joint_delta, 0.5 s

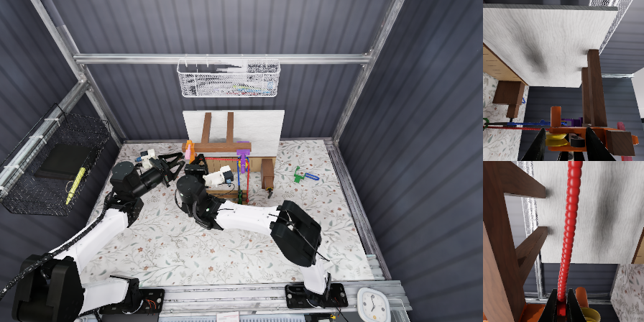R joints 63 112 83 32 66 88, 370 71 307, 100 -7 0, 0 0 -100, 8. L joints -9 72 42 28 35 -90, 375 145 297, 72 -69 -3, 4 -1 100, 35. Camera -131 -53 891, 64 -2 -77, -2 -100 0

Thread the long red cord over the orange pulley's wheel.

R500500500500498500492 L490505508517490498496
